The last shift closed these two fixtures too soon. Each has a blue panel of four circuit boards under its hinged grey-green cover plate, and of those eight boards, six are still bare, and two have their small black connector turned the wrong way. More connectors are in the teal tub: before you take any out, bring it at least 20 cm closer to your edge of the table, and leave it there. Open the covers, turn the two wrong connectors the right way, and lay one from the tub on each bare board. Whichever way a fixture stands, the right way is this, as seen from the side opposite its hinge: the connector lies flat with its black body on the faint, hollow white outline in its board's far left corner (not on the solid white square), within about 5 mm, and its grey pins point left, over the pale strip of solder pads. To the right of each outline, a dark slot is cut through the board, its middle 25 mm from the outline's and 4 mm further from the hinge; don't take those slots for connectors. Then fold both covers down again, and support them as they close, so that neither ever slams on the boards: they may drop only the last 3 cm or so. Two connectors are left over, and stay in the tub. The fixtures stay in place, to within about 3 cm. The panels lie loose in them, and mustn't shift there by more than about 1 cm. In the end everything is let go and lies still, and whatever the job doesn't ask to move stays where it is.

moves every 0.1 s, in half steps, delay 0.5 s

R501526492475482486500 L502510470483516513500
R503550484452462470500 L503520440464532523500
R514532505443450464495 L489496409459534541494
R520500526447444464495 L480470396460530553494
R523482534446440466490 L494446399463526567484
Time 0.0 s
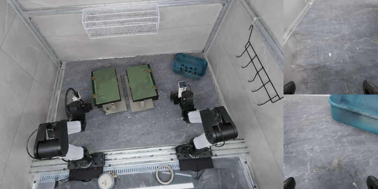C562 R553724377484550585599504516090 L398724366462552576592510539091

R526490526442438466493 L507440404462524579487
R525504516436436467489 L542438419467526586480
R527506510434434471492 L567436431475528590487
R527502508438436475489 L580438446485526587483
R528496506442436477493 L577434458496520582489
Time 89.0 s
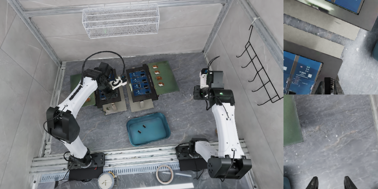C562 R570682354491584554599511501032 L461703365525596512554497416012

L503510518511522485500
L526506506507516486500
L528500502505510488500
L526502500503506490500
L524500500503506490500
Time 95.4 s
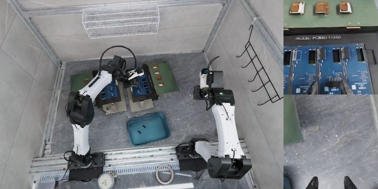C562 R570682354491584554599511501032 L499703381567572516525499403031

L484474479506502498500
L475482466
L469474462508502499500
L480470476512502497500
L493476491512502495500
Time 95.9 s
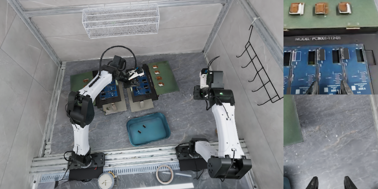C562 R570682354491584554599511501032 L499703381567572516525498403031

L498482504512502497500
L500484502510502497500
L498478504510502497500
L496478504508502499500
L496476504508502499500
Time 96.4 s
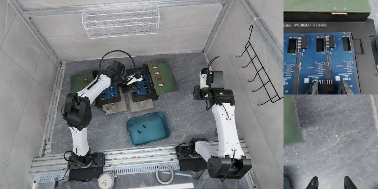C562 R570682354491584554599511501032 L496708374566574512524494403031

L496476502508502499500
L496476502508502499500
L494476504508502499500
L496478502508502499500
L498478500506500498500
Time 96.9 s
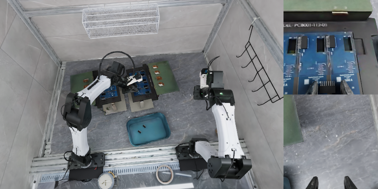C562 R570682354491584554599511501032 L497709374567573513524495403031

L498480500
L498486500
L498496500
L498506500
L498508500
L498508500
L498506502
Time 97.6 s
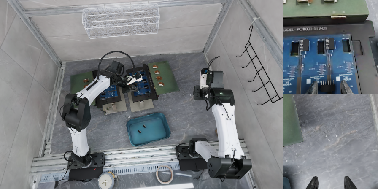C562 R570682354491584554599511501032 L497705374568572515523499403031

L498506502
L500504502
L500504502
L500504502
L500504502
L500504502
L500504502
L500504502
L500504502
hold
L498510504
L496518506502498500500
L496522504
L496528500498498502500
L500518500
L500510502
L500512500
L500512500
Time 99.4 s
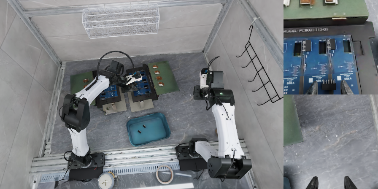C562 R570682354491584554599511501032 L496706374568572516523499403031

L500512500
L500512498
L498512498
L498512498
L500510500
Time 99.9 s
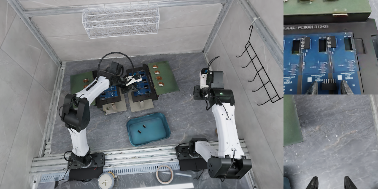C562 R570682354491584554599511501032 L496707374568571516524499403031

L500506500
hold
hold
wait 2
L500498502502500500481
L500498502502500500481
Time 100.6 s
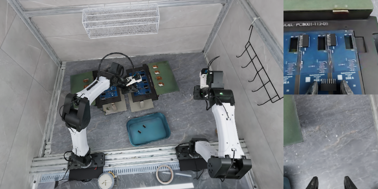C562 R570682354491584554599511501032 L496709374567572515524498403031

L500498500502500500489
L500498500500500500494
L500492500502500498494
L498486500502500498494
L498478500502496498504
L496472500502492498500
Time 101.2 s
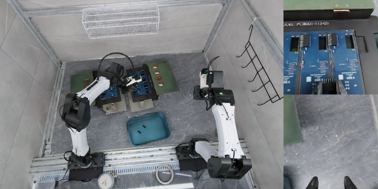C562 R570682354491584554599511501032 L496709374567572516524498403019

L486444529506470498500
L476418556512446499500
L479424563510414501500
L488438555508392499500
L499466542502374500500
L509480539500366500500
L509480545504362500500
L500478548508360501500
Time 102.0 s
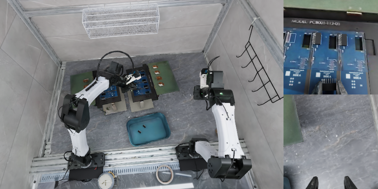C562 R570682354491584554599511501032 L493705381561574529543500410019

L506474559510372501500
L508478555510382503500
L501482544508400505500
L492486531506416506500
L494488532508436503500
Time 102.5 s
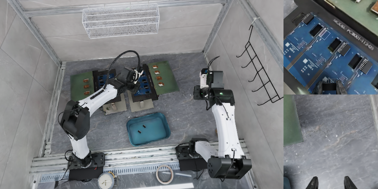C562 R570682354491584554599511501032 L497705385528578556588503453019

L503486536510450499500
L496508530508466501500
L485530519504478506500
L472542502497486512500
L474540504497490512500
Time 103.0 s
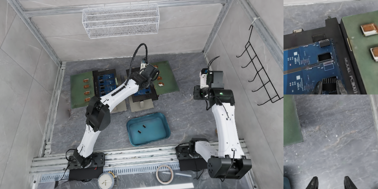C562 R570682354491584554599511501032 L504701399491574567599501513019

L478534504497492512500
L480530504499494510500
L482522505499494508500
L482512505501494508500
L485498507504496504500
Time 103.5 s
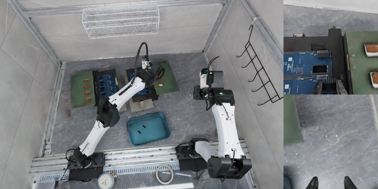C562 R570682354491584554599511501032 L505703403484572567597498525019

L485496507504496504500
L485496507504496504500
L485492507504496504500
L487492507504496504500
L490492505504496504500
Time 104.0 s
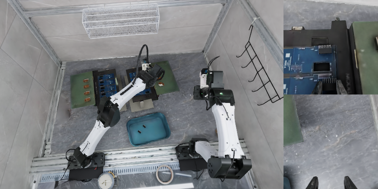C562 R570682354491584554599511501032 L504708403482573565597501526019

L496494504
L498496500
L502496500
hold
hold
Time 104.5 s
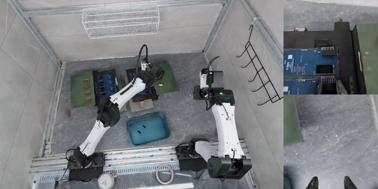C562 R570682354491584554599511501032 L503708404480572566596502528019

L500506496
L500512496
L500512496
L500510496
L500504498
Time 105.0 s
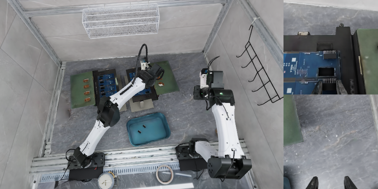C562 R570682354491584554599511501032 L502706405479571567596501528019

hold
hold
hold
R490496521518532525500 L500498500500500498515
R483490543536564551500 L500498500500500498515
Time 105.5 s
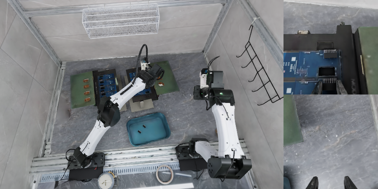C562 R570682354491584554599511501032 L502708404478572566596503528019

R458508545546584576506 L500498500500500500510
R441514544555592590506
R431518541560594605511 L500490500500502498500
R433512543563598615508 L500484500502502496500
R434502545567596625511 L500472496503498492500
R436494545568592632507 L500460494505496488500
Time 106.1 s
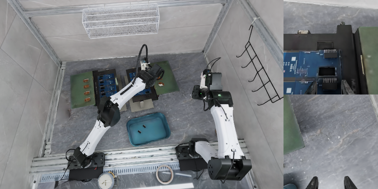C562 R568684356490580559596523486034 L502708404478572566596503528033

R429514531555574619506 L491436481506488476500
R422534518540556601500 L481420466506480468500
R449520532529540570500 L447418438503470460500
R482500551522534548500 L420422418502464454500
R506472555520528530500 L395438400500458448506
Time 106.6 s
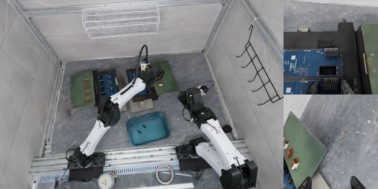C562 R553697359487553584546578458052 L502709404478572566596503529033

R509462543521520520500 L385446401502454442506
R504460528517512513500 L383458399505454438509
R502466520513508509500 L386466397505454438506
R503470516512508505500 L390470397507456436508
R501472514510506505500 L393470400509456434506
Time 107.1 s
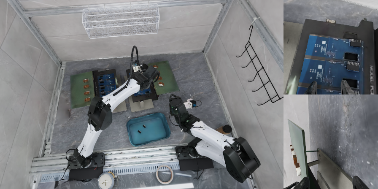C562 R546709362491541591506591459054 L487702390477577559588491546035

R501474514510506503500 L393476406515458433509
R501474514510506503500 L392480412519458433506
R501476512510504503500 L392490422527458434509
R499480510508504503500 L391496429533460434506
R500488506 L388512439541458439507
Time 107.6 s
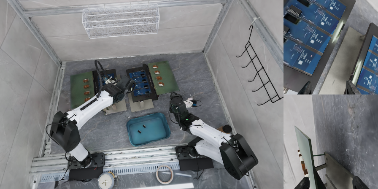C562 R546707364492538592501592462054 L457698366484583554564467570048

R500494502 L388522447548458444500
L384532463552454456500
L377536477553450466500
L419522510536468477500
L461508537521488486500
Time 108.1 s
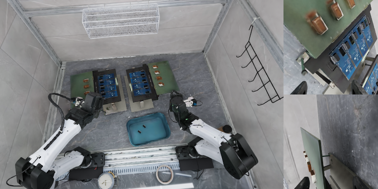C562 R547704365494534594498594466054 L429699346493578562525442577060

L502484550517508491500
L512478547516510495500
L509470535518508497500
L508468527516508499500
L508474521514506499500
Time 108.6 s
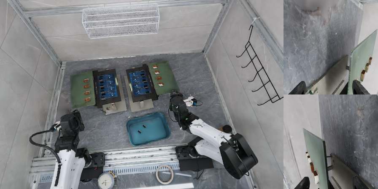C562 R547703366494533594498594467054 L399712333479566572480425563062

L509474519514508499500
L509474519514506499500
L509474519512506499500
L507478515510506499500
L505484510508504501500
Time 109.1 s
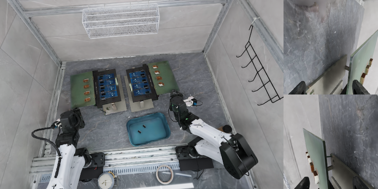C562 R547703366494533594498594467054 L400713337482566573480425563062

L503486508506504500500
L502490504
L500494502
L500496500
hold
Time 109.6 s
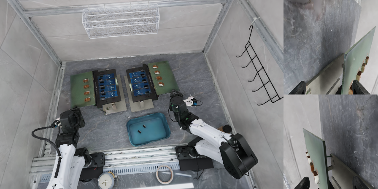C562 R547703366494533594498594467054 L401711338484563576481423560062

hold
L495490516504500502500
L492482531508500503500
L489486545506500502500
L486490551
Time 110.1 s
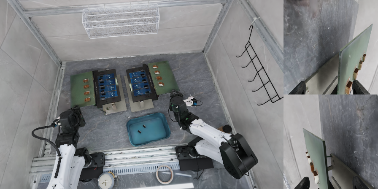C562 R547703366494533594498594467054 L401710339485562577481422559062

L486496549502500504500
L487496545500502506500
L492492527499508516494
L495482514502514524494
L498472502503522538487
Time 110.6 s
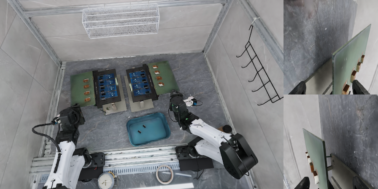C562 R547704366494533594498594467054 L400710344484562577482422560062

L500466498502526548491
L504450498505530563484
L506442498506532573489
L510430503510532583487
L515418509513532589493
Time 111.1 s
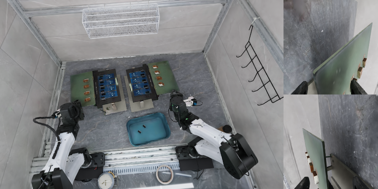C562 R547704366495533594498594466054 L399709349484562577493422562053

L523414514515528595490
L529408516519526598493
L541408521518524602493
L544412521518522604500
L553430520510520605500
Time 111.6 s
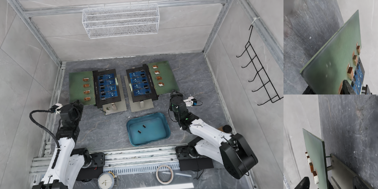C562 R547704366495533594498594466054 L403698349477552582538427557032

L555446518506516607500
L561468519496512608500
L565478519492510610500
L565490519488510607500
L563494519488508605500
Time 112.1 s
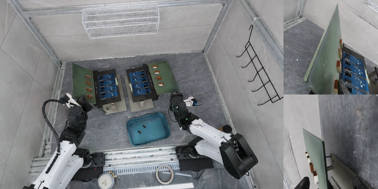C562 R547704366495533594498594466054 L418682353475530592585461536024

L559500517488508601500
L557510516488508601500
L547518514489508597500
L541522513491506594500
L531526512491506588500
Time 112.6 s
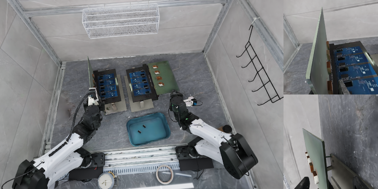C562 R547704366495533594498594466054 L437683358475521594596520521023

L527532510492506582500
L520534506493506572500
L516536499493506566500
L508534495494506556500
L501534490494504550500
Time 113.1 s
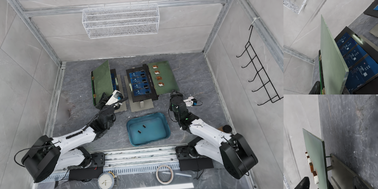C562 R547704366494533594498594466054 L453694360476518595565576502023

L493524485495502540500
L489518483495498534500
L486512473496494522500
L483514465499490514500
L482524442495490516500
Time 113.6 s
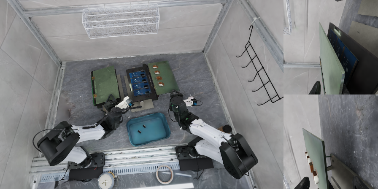C562 R547704366494533594498594466054 L459707361477516596520597489023

L480530426490490519500
L486504421491494517510
L486480425491494515510
L482436444495494508514
L482406467500490502508
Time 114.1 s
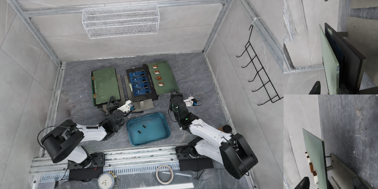C562 R547704366494534594498594466054 L460709359476515596506599486023

L485404483502490496509
L487420487502490498505
L485470487498492506500
L483502489495494510500
L483516491495494510500
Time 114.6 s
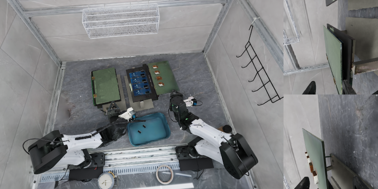C562 R547704366494534594498594466054 L464698347480514597503599486040

L485514491498494506500
L485512491498494504500
L487510491500494504500
L486508493500494502500
L490506495
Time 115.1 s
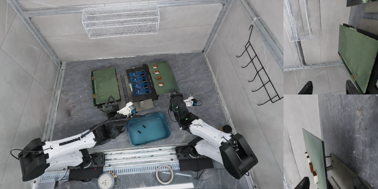C562 R547704366494534594498594466054 L464687347479513597507599488044

L492506497
L496506498
L498506498
L498506500
L500504500
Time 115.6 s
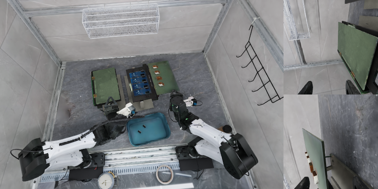C562 R547704366494534594498594466054 L463687346476513596506599488044

hold
hold
hold
R494496522502496502500 L488524503487500481500
R489490543504494502500 L473546508475500462500
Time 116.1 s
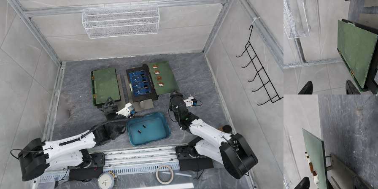C562 R547704366494534594498594466054 L462688346475513596506599488044

R491492562504496498500 L425546512465482429500
R492484576507496492500 L387534513459466405500
R489464563513492485494 L380510499457452386495
R489456543518488477494 L395498484457448376495
R488444523521482463490 L420498468455448374493
R489438517524480454494 L433506457451446376500
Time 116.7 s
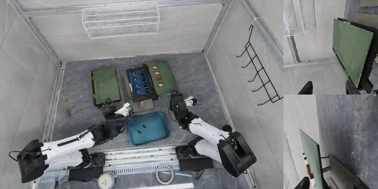C562 R548708368494537593499593462054 L456692347474523594519596481044

R489422513529478440488 L433500457459442383495
R485404511535476430491 L429488462466438391500
R479400508538478421491 L446490474477450412500
R475400508539478413500 L465490483483464433500
R463398505537478407495 L497496490490484453500
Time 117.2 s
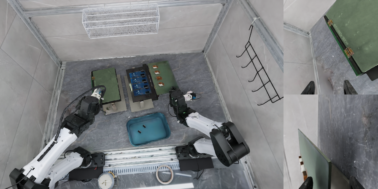C562 R546706374493536593516593466043 L426685349468560573583555491037

R454392504535478404500 L508494497494494467500
R440388503534476402500 L514492501500500480500
R432386503532476402500 L512490505501504488500
R420396500528476400500 L512488507503504492500
R414412497522478397500 L507486509502504494500
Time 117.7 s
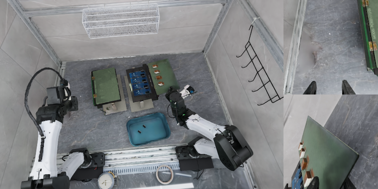C562 R540699371491529595563576483030 L406682345477582552596511525034

R412436497518480395500 L507486509504504494500
R414452495516482395500 L507486511504504494500
R418472492514484395495 L505488508504504496500
R420484492514486395495 L504492506
R426496492514488399495 L502496504
